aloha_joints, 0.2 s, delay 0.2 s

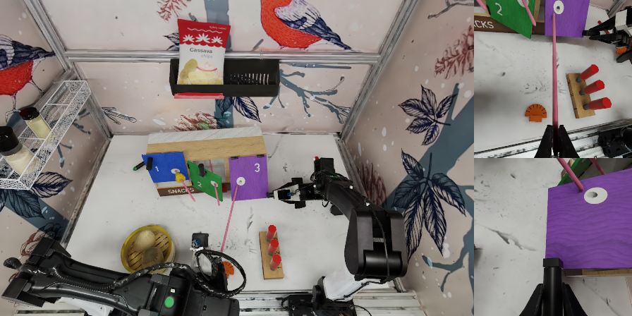R joints -3 92 55 -32 -53 -103, 334 -191 127, 26 78 -56, 85 9 51, 18. L joints -100 80 68 -62 -49 -92, 79 8 217, 72 -29 -63, -13 -95 28, 5. Camera -116 -31 883, 63 -2 -77, -1 -100 2
[-1.750, 1.398, 1.181, -1.076, -0.858, -1.604, 0.06, -0.060, 1.599, 0.968, -0.556, -0.924, -1.791, 0.19]

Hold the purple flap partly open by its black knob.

[-1.739, 1.389, 1.187, -1.041, -0.852, -1.596, 0.00, -0.060, 1.596, 0.970, -0.565, -0.924, -1.792, 0.00]
